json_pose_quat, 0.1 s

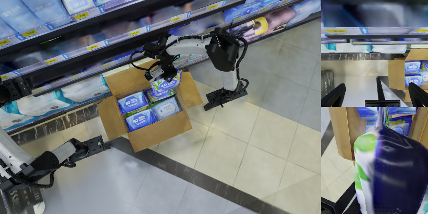R 190 -134 337, -30 3 -95, 95 6 -30, 38. L 270 445 602, 45 -2 -89, -1 -100 2, 94. Camera -93 17 1251, 16 -6 -98, -36 -93 0
{"right": {"position": [0.190, -0.134, 0.337], "rotation": [0.120, -0.678, -0.719, 0.093], "gripper": 0.038}, "left": {"position": [0.270, 0.445, 0.602], "rotation": [0.009, 0.973, -0.002, 0.229], "gripper": 0.094}}

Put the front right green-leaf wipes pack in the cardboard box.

{"right": {"position": [0.153, -0.112, 0.311], "rotation": [0.199, -0.672, -0.687, 0.189], "gripper": 0.028}}
